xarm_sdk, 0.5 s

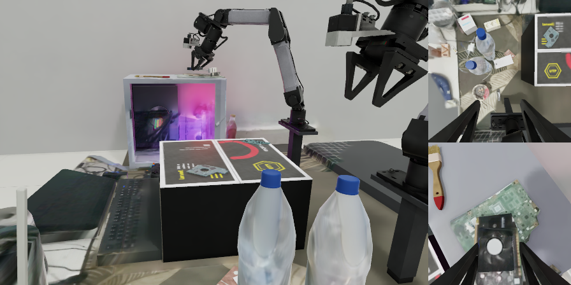R 394 -573 455, 44 -28 -85, -53 -85 0, 62. L 213 363 447, 41 -1 -91, -1 -100 1, 69. Camera 543 806 507, -16 -94 -29, -99 16 1
right.set_servo_cartesian([394.0, -572.9, 454.5, -179.9, -31.4, -32.2])
right.set_gripper_position(575)
left.set_servo_cartesian([212.8, 363.4, 447.4, 179.5, -24.2, -0.1])
left.set_gripper_position(634)

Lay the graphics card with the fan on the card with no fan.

right.set_servo_cartesian([394.1, -578.6, 453.4, -179.5, -31.6, -33.4])
right.set_gripper_position(193)
left.set_servo_cartesian([212.9, 363.3, 447.5, 179.5, -24.3, -0.1])
left.set_gripper_position(637)
